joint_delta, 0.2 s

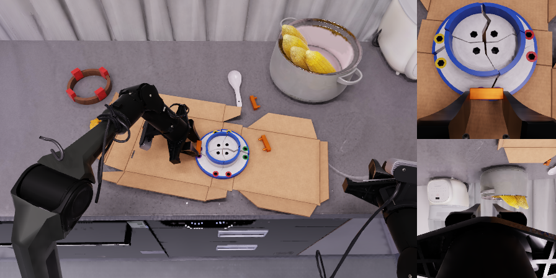R joints -15 33 -31 8 27 -8, 230 -347 202, 90 -19 -40, 21 98 1, 17. L joints -23 122 -99 -30 65 -96, 380 23 42, -5 -49 -87, -99 11 -1, 37. Camera -8 -2 711, 52 -2 -85, -3 -100 0

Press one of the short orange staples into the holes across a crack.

R500500500500500500499 L498497507498493497463
